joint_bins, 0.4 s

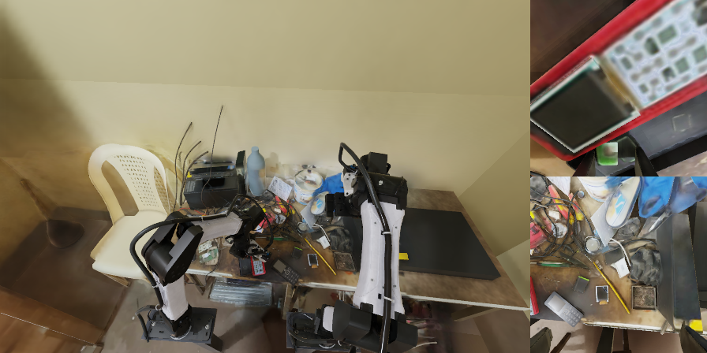R joints -13 78 98 -86 -6 -12, 271 -273 307, 44 2 -90, 1 -100 -2, 92. L joints -35 106 63 -49 0 76, 251 53 15, -2 1 -100, -93 36 2, 27. Camera -109 -62 845, 69 5 -72, 5 -100 -2

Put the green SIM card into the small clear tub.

128 128 128 128 128 128 255 128 129 129 127 128 128 45
